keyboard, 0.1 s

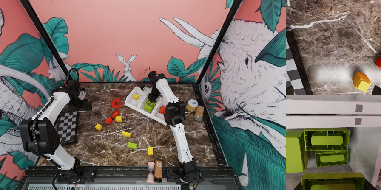R 91 794 609, -3 99 12, 50 -9 86, 62. L -384 735 476, -1 98 22, 100 0 3, 91. Camera 887, 1 77 63, 100 -1 0

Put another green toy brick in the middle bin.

R> x41
